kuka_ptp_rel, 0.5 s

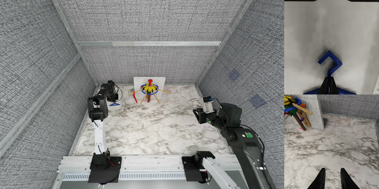R joints -2 43 55 -48 -13 -9, 247 -272 276, 79 20 -58, 24 -97 0, 27. L joints 4 141 118 -61 -1 -3, 502 339 17, 13 2 -99, 11 -99 0, 4. Camera -57 67 796, 64 0 -77, 0 -100 0

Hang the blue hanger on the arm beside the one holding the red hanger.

R: GRIP(26.3)
L: PTP_REL {A1 -0.66, A2 -5.52, A3 -0.53, A4 -6.12, A5 -0.88, A6 -1.06}
L: GRIP(0.0)
